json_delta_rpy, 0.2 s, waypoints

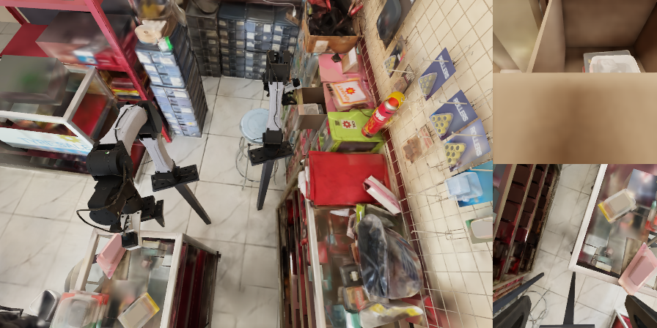R 271 -276 594, 46 -1 -89, -2 -100 0, 92. L -309 478 242, 23 82 -53, 96 -28 -1, 64. Camera 466 -26 1313, -39 11 -91, 28 96 0

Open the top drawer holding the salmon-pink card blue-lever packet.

{"left": {"position": {"x": -8.4, "y": -43.2, "z": 4.7}, "rotation": {"roll": -11.3, "pitch": 2.0, "yaw": -0.2}, "grip": 0.59}}
